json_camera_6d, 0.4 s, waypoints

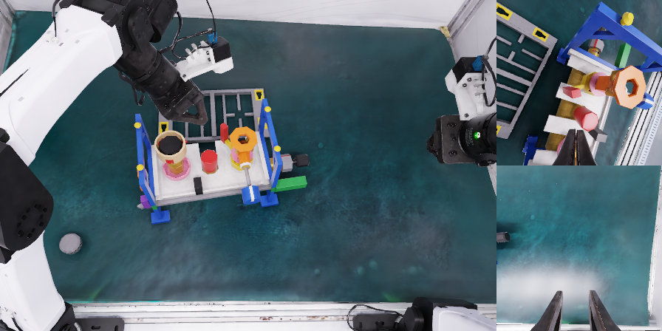R 309 -33 590, -5 4 100, 100 1 5, 27. L -84 -83 641, 49 45 75, 47 58 -66, 0. Camera 724, 5 -44 -90
{"right": {"position": [0.309, -0.033, 0.590], "rotation": [0.008, -0.999, 0.042, 0.999, 0.010, 0.050], "gripper": 0.027}, "left": {"position": [-0.084, -0.083, 0.641], "rotation": [0.735, -0.675, -0.072, 0.472, 0.585, -0.659], "gripper": 0.000}}

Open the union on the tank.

{"right": {"position": [0.309, -0.033, 0.590], "rotation": [0.009, -0.999, 0.043, 0.999, 0.011, 0.050], "gripper": 0.027}, "left": {"position": [-0.084, -0.079, 0.646], "rotation": [0.729, -0.683, -0.051, 0.481, 0.563, -0.672], "gripper": 0.000}}
